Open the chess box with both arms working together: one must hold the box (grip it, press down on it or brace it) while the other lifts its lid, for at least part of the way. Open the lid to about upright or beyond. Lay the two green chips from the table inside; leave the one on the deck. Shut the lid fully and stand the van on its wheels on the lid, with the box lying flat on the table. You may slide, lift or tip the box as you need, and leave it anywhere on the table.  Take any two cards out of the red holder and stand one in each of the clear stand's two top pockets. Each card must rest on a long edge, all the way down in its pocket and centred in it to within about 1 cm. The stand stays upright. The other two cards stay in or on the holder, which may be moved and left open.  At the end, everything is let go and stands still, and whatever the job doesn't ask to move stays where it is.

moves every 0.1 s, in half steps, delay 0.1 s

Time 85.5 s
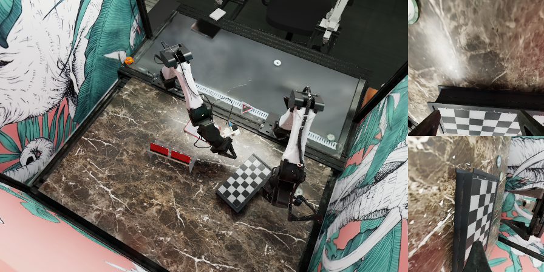C563 R538768363572555458546416470000 L568768330487598513435502424093

L493482499497504506500
L494486497496502505500
L495492496
L497496495
L498498496
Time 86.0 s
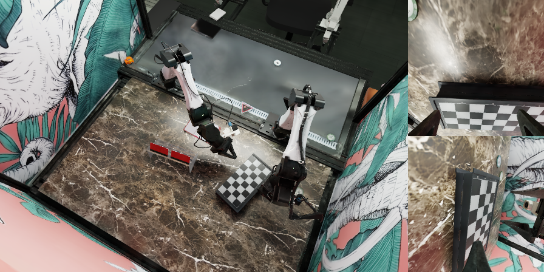C563 R538768363572555458546416470000 L567766330485598512434499425093

hold
hold
hold
L497502499496524522494
L497502499495548546494
L495502498487566566488
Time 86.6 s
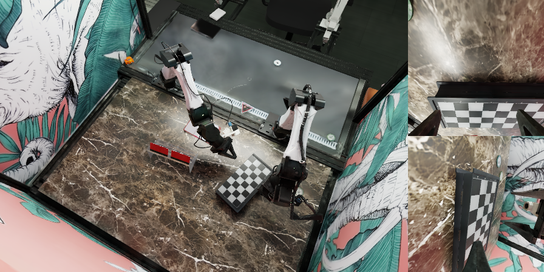C563 R538768363572555458546416470000 L567765330481597512430495428090

L490506503479576577488
L479508507472580583488
L473506505465580588488
L471506502459576594488
L471508504457572598488
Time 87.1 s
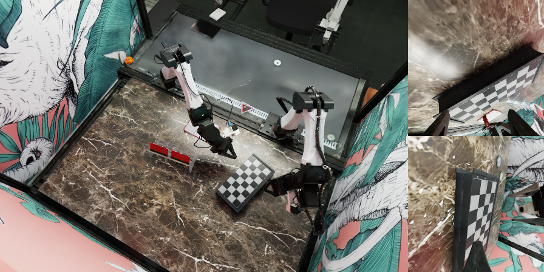C563 R538768363572555458546416470000 L570764329442580516420449467066

L471504509452562602488
L472494511450552606488
L474486507459534581488
L478480501472518553488
L480476501482508530488
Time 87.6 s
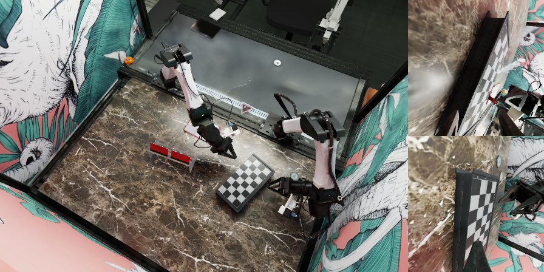C563 R538768363572555458546416470000 L570768331417550524449414501047

L484482499492502520488
L488490502499500514490
L490494503502498512494
L493498504505498509500
L495502503506498506500
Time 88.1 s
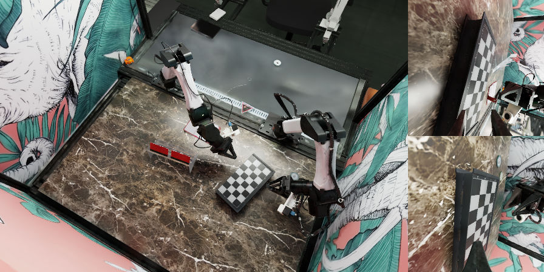C563 R538768363572555458546416470000 L568765330413544522457410510030

L497504504505498502500
L499504503
L499502503
L500504504
L499502503
L499504503
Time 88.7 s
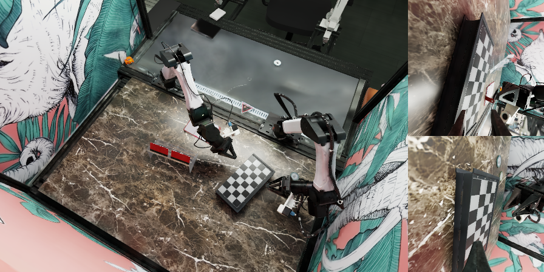C563 R538768363572555458546416470000 L568765330412542522459409508030

hold
hold
hold
hold
hold
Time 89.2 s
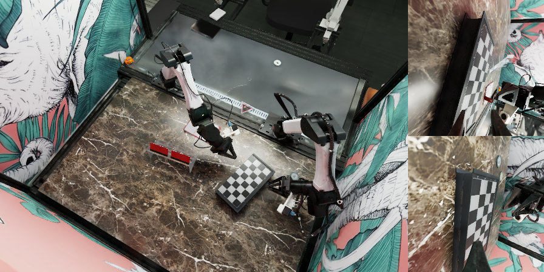C563 R538768363572555458546416470000 L568765331412542523459409506030

R505528497
R512554493
R518580491 L498536505
R521606489504502503500 L494572510
R519600490506504503500 L490572515
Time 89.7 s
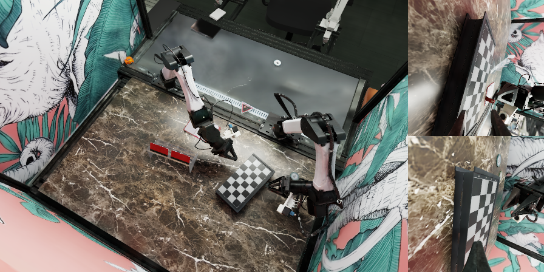C563 R540774362573554457545416472000 L568769332412542522459409506030

R519576485 L486554512
R522544477 L483524507493500499500
R525528471 L482508505493500499500
R522520473 L482500505494498501500
R516518483 L481492503494498501500
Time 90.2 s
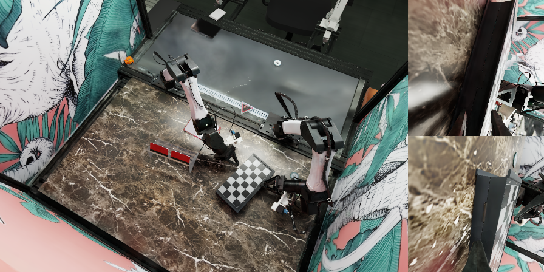C563 R543781360572555457546416470000 L565777336412542524458409504030

R509524491 L484476499492498502500
R506526494 L486462499492500502500
R506526494 L487452500
R506526494 L488448502
R504524495 L488444507
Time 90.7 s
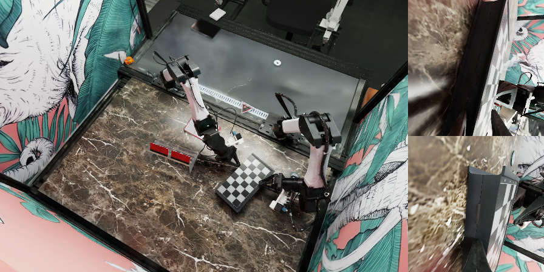C563 R544782359572554457546416470000 L564774336413543522457410508030

R504512495 L485438510
R504500495 L480428517
R503494496 L474418523505498504500
R502494499 L465416532504498503500
R500494500 L460416539503498501500
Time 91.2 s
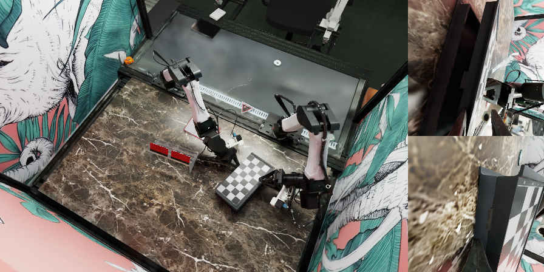C563 R544785359571556457546417468000 L562765337413545521456411511030

R483488516 L453424548487498484500
R468484533 L448434555474498468500
R465458553494498492500 L445448559463498456500
R469422562487498484500 L452464546456494446500
R491386552482498478500 L460482530451486442500
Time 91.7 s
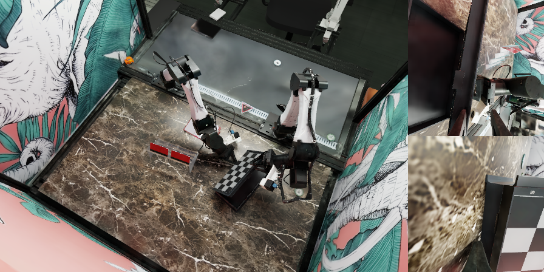C563 R541785364571556458546417468000 L550750350421559515446421528030

R508362541479498473500 L461492521446482440500
R524372524481498472500 L465502514443478440500
R536396522483496473500 L467508506442474442500
R525440518491496482500 L479512486445470452500
R510468515496498488500 L491510471450466461500
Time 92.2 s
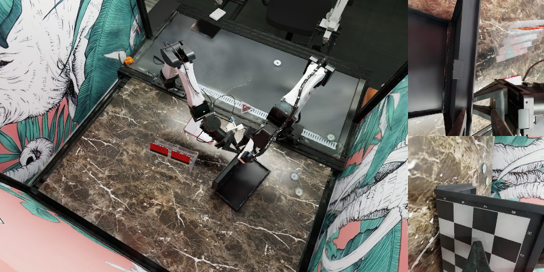C563 R544765368578540452534409478000 L538748366445584498429455554030

R501472511496498493500 L498508467456466469500
R500474509496498493500 L496504471458472472500
R500474509494498494500 L498500467467476481500
R500474509494498494500 L504492464475480491500
R500474509494498494500 L505488463480482497500
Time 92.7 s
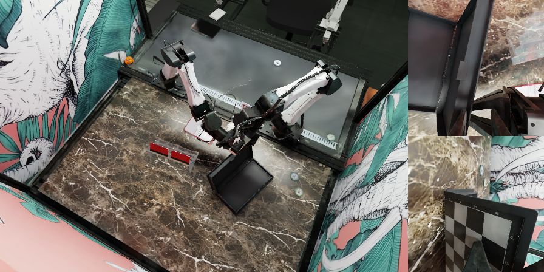C563 R544765369578539452532408477000 L534752369462590480420479556030

R498476508495498496500 L503480467481486503500
R498478505 L498478470484488504500
R499486503 L498478470484490504500
R498496501 L494480476487492505500
L492480481489496506500
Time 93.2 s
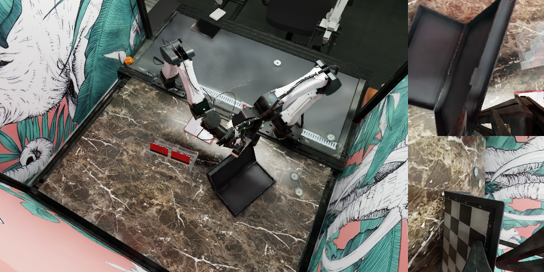C563 R545761370580536451530407480000 L536752367466591474416483552030

R498506501 L493482486492498506500
R498506501 L491484491494500506500
R498506501 L491486496497500506500
R497506499 L492490498
R498506501 L494494501
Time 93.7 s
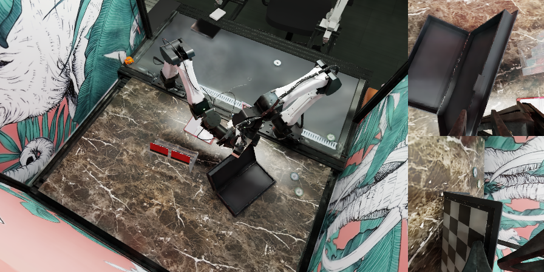C563 R545761370580536452530407480000 L535750365466589470415485551030

R498504501 L495496503
R500504500 L497498504
R500504500
hold
R500504500
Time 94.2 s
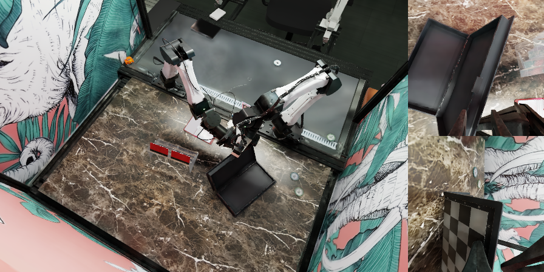C563 R545761370580536452530407480000 L535750364465588469415484551030

hold
hold
hold
hold
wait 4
L507468496502500499515
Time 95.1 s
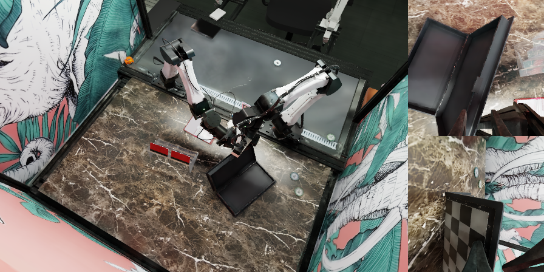C563 R545762370580536452530407479000 L535750364464588469415483551030

L513434495504498498515
L559436471512486493509
L610468451522472486500
L653508444533466476500
L660516456539470475500
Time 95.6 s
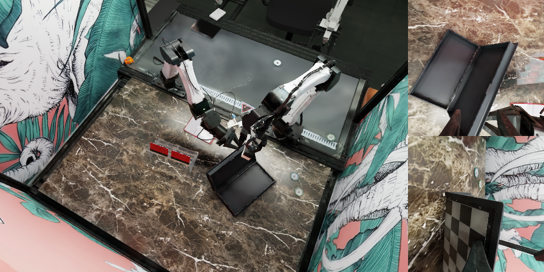C563 R545762370580536452530407479000 L547739354470590468407481532044

L649512462541476478500
L642514461542480480500
L638530461543482482500
L636536462542482485500
L627556462541482487500
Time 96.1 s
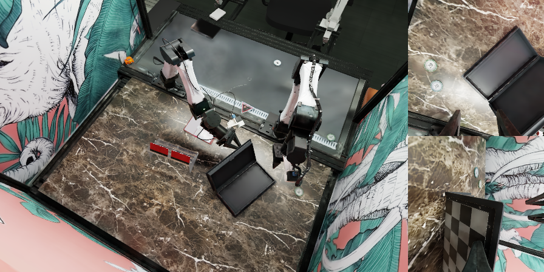C563 R545762370580536452530407479000 L575739341487597481401487503044

L620572461537482489500
L601602469532486492500
L591622470527488490500
L579640470520490491500
L575656474520488491500
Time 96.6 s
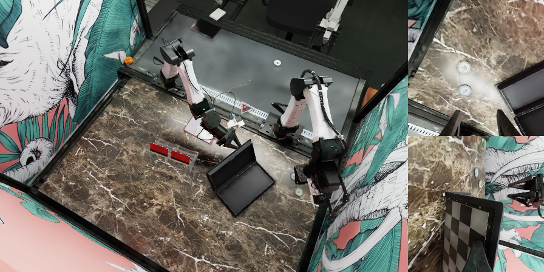C563 R545762370580536452530407479000 L597755331493600499402493484044

L552614484514492493500
L530564493508498494500
L512522501502502495500
L507514512504504495500
L503514519508504498500
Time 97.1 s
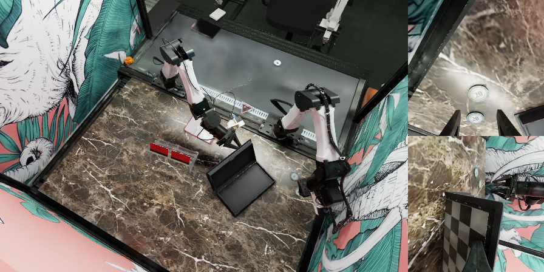C563 R545761370580536452530407480000 L605770326495600502402496478044

L503514523511504499500
L501512522511502499500
L501510520509502500500
L501508515507500501500
L500506509
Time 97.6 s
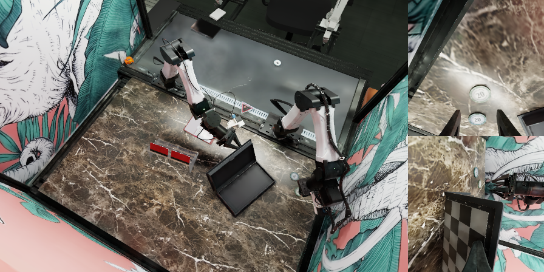C563 R545761370580536452530407480000 L605771327496600504402497480044

L501504506
L500504504
hold
hold
hold
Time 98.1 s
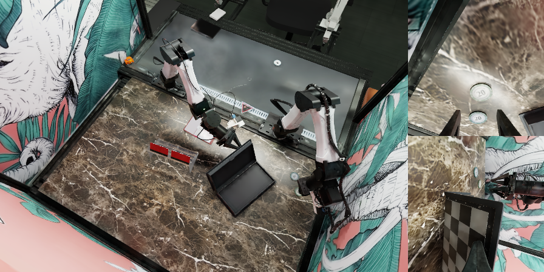C563 R545761370580536452530407480000 L605772328496600505402497480044

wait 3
L496518505500500500510
L494536510499500498510
L490550512497500499506
L489554506
L494540492492500498500
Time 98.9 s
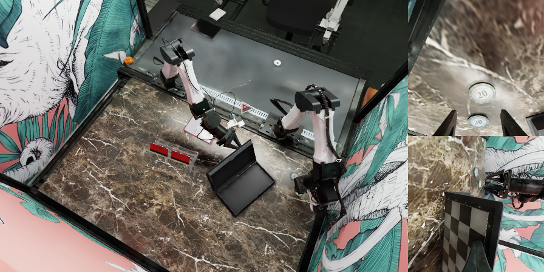C563 R545761370580536452530407480000 L604779333495599509402497480053

L497530481490500498500
L499522478490498498500
L499520480492500498500
L497514486495500498500
L496508488
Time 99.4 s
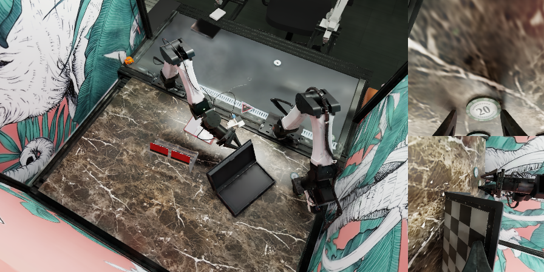C563 R545761370580536452530407480000 L604784332496600507402497480053

L496504488
L497504490
L495502491
L495504491
L495504491
L495504491
L495504491
L495504491
L495504491
L496502493
L496502493
L494502489497500499495
L493500486497500499495
L493500488497500499492
L496500488496498500492
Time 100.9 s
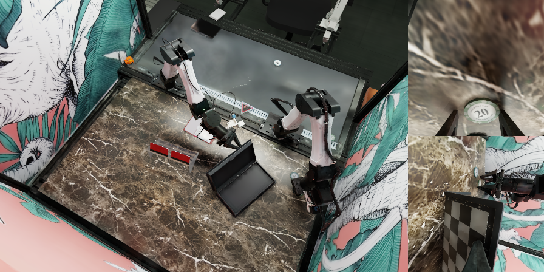C563 R545761370580536452530407480000 L603784332496600507402498480047

L499500489497498499492
L502500490497498499492
L500470491497498499492
L496440493497500499492
L468404494497498499495
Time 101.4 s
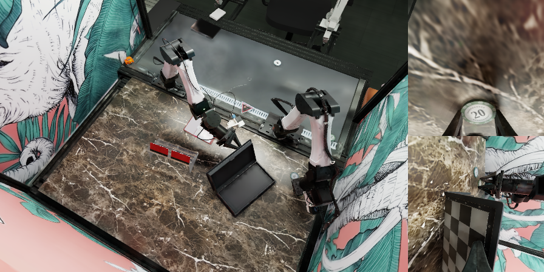C563 R545761370580536452530407480000 L603783331496600507402498479039

L438374499497496499495
L398376513497494499506
L377396524501490502500
L364434538505484502500
L361458537505480502500
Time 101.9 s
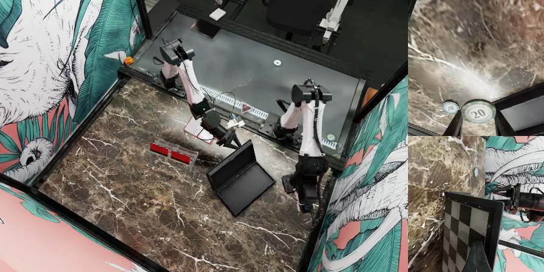C563 R545761370580536452530407480000 L583766330498600504402498482039

L361482533503476501500
L361496524498474501500
L379528514499474503500
L393556507499476503500
L433566497497478504500
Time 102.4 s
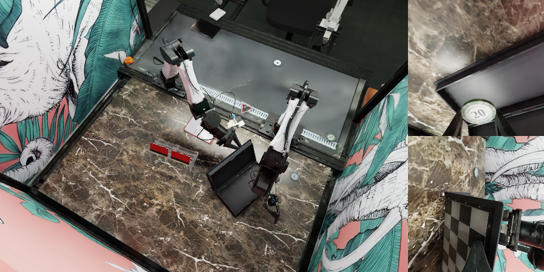C563 R545761370580536452530407480000 L557769336498600507402500478039

L466570495496482505500
L489552497496488505500
L492532493496492505500
L493516490496496505500
L496514493
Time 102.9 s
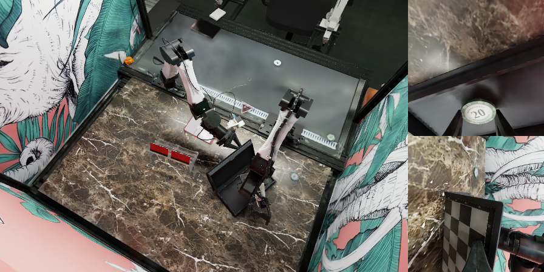C563 R545761370580536452530407480000 L551781335498600506404499471039

L500510500
L502504504
hold
L502496504
L505496504
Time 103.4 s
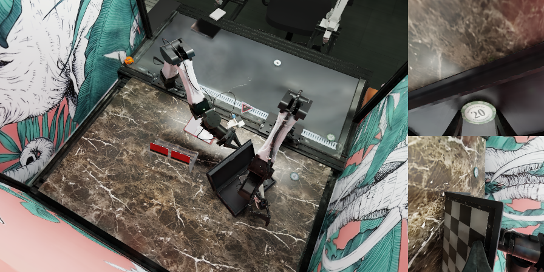C563 R545761370580536452530407480000 L550783334497600504404498471039

L505496504
L503496505
L501496506
L501496506
L503496505
L502496504
L501496502
hold
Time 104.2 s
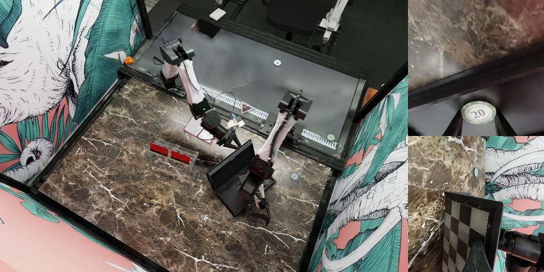C563 R545761370580536452530407480000 L551783335497600505404499471039

hold
hold
hold
hold
hold
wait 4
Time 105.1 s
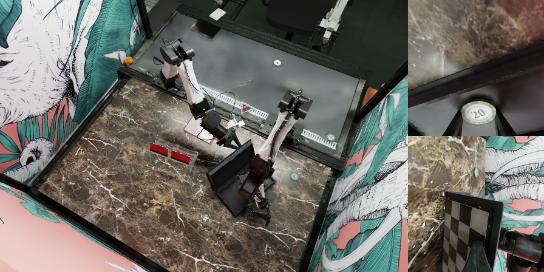C563 R545761370580536452530407480000 L551783335497600505404499471039

hold
L500500500500500500518
L500500500500500500518
L500500500500500500512
hold
hold
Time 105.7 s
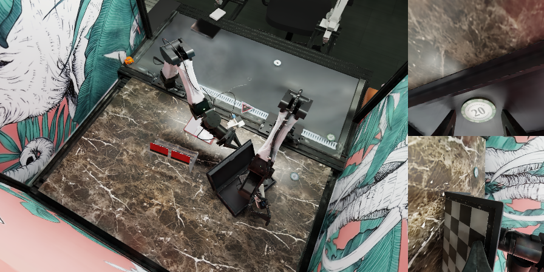C563 R545761370580536452530407480000 L551783335497600505404499471055

hold
L500468500
L500436500
L524404503
L548386504498502501500
L593406521500504500500
L624432534505508497500
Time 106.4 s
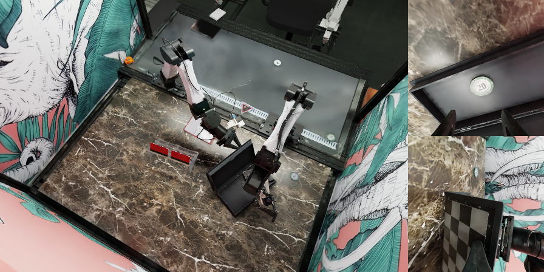C563 R545761370580536452530407480000 L554769335495600502405496469055

L642466542507514496500
L649492550511518494500
L646514549509522495500
L641524543505524497500
L627550535504526498500
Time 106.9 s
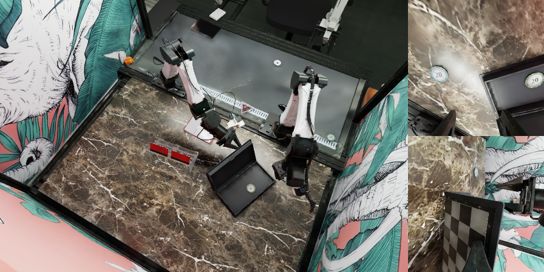C563 R545761370580536452530407480000 L584762343496600504406497467055

L616574527502528499500
L572560507497528499500
L536534490495524498500
L512512476492522498500
L505508479495514498500
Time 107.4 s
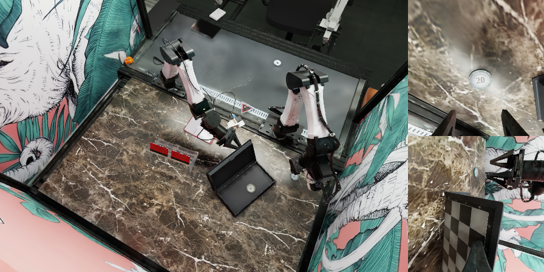C563 R545761370580536452530407480000 L601771350496600507404498473055

L504508486497510499500
L503508489499506498500
L503508494
L502506495
hold
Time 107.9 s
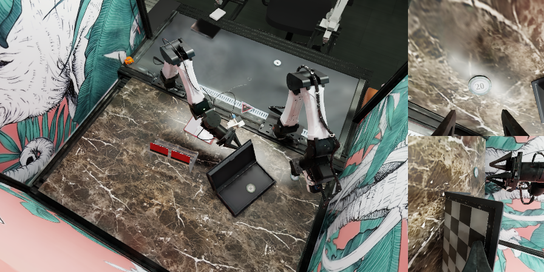C563 R545761370580536452530407480000 L602772348496600505402498478055

hold
hold
hold
L499532498
L496566493
L497568495
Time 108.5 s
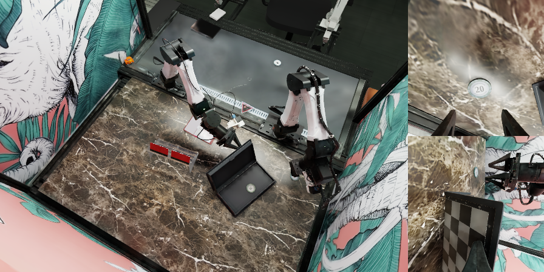C563 R545761370580536452530407480000 L601774348496600506402497479055

L501548488
L505524479492498498500
L504520482492498498500
L502516490
L501510497
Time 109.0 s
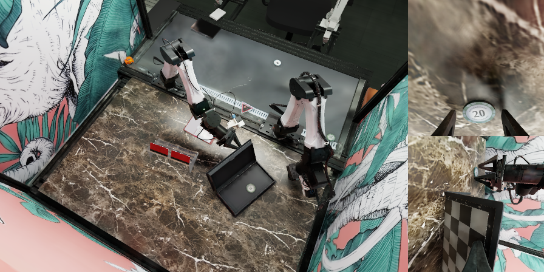C563 R545761370580536452530407480000 L601783347496600506402498479055

L502502495
hold
hold
hold
hold
L501500502500498500495
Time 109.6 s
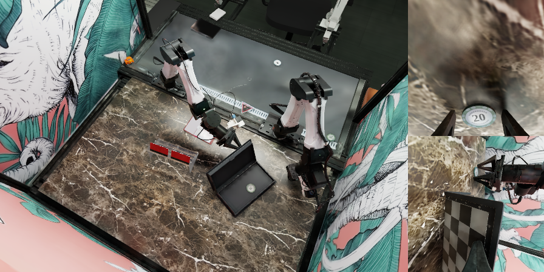C563 R545761370580536452530407480000 L601784347496600506402498479055

L500500500500498500495
L500500500500498500492
L500500500500500500492
L500500500500500500492
L500500500500500500492
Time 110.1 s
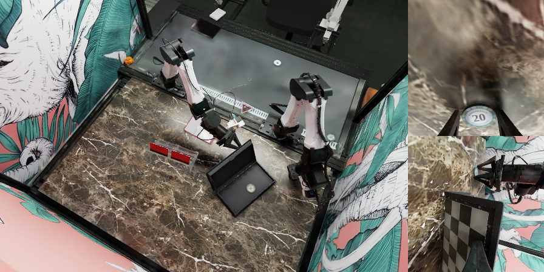C563 R545761370580536452530407480000 L601784347496600506402498478045

L500500500500500500492
L500500500500500500492
L500500500500500500492
L500500500500500500495
L500500500500500500495
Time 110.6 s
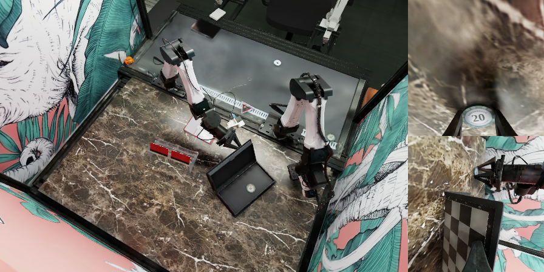C563 R545761370580536452530407480000 L601784347496600506402498478039

L500500500501500502506
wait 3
L497468499
L496438500
L470398495
L444370493497496499500
